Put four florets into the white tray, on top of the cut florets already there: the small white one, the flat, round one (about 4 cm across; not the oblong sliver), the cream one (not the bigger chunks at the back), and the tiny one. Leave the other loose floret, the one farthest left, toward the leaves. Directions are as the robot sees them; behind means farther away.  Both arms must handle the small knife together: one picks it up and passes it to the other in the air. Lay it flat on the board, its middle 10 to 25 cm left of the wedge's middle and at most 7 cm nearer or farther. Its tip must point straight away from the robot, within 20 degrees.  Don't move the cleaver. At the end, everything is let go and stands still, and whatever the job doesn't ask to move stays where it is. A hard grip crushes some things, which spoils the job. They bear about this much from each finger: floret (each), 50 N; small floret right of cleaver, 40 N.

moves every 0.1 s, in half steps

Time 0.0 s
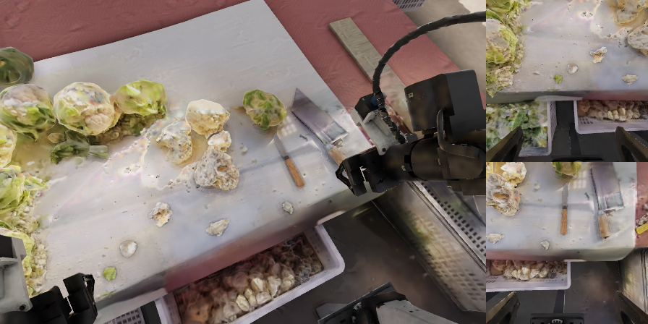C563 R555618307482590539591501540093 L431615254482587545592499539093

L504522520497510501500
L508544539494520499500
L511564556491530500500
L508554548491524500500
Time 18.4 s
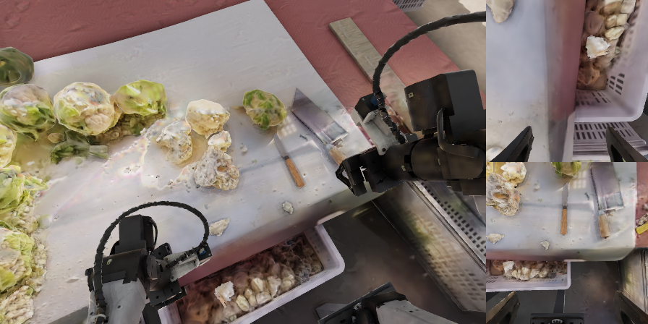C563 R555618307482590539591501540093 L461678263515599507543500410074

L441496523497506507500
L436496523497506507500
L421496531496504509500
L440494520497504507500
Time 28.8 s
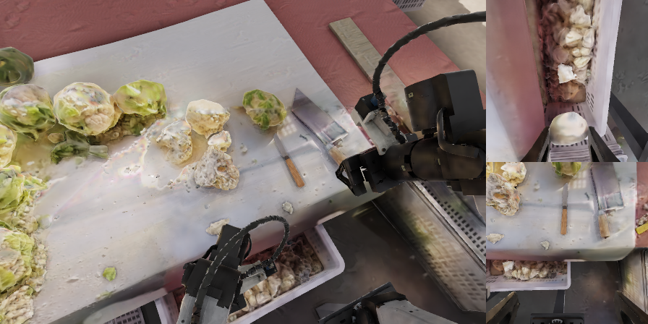C563 R555618307482590539591501540093 L494678256506600501537499407039

L539540496504490502500
L528564502501490503500
L531588499498492504500
L524574500498494504500
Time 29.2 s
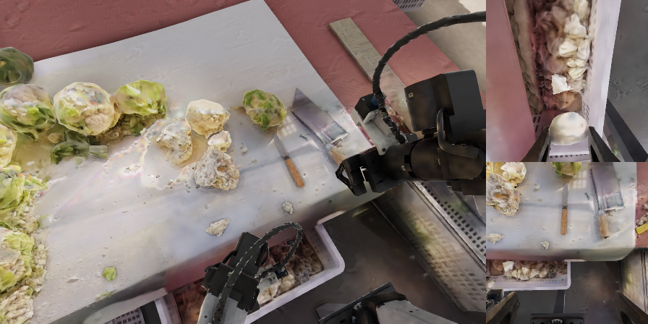C563 R555618307482590539591501540093 L499686254505600500539498408039

L518574509504496502500
L515578516506496501500
L515594516
L511580510
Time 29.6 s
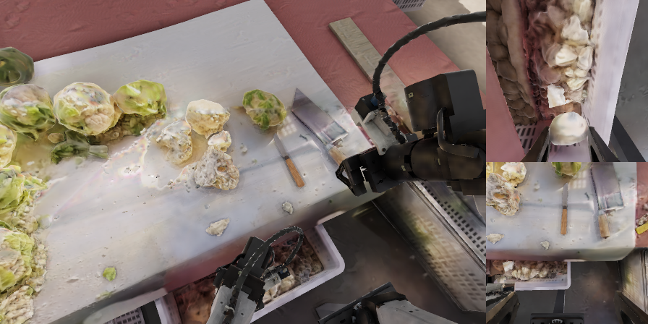C563 R555618307482590539591501540093 L502697254505600500540498408039

L507580514
L503582517506498501500
L500594513
L497580507
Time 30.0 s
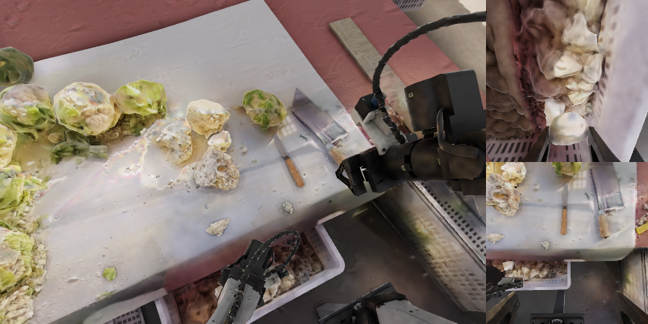C563 R555618307482590539591501540093 L503709255505600500540498409039

L497568512
L497558516506498501500
L494556513
L491552505
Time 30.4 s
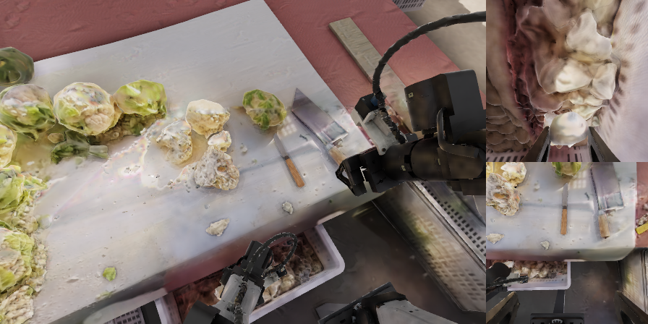C563 R555618307482590539591501540093 L504717257506600501540499408039

L489544504
L488538501
L487536500
L486534498
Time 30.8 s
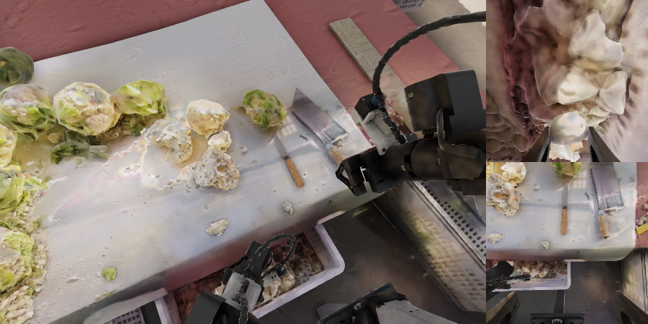C563 R555618307482590539591501540093 L504720258506600502540500408039

L484534497
L483534499
L484530497
L484524497498500504514
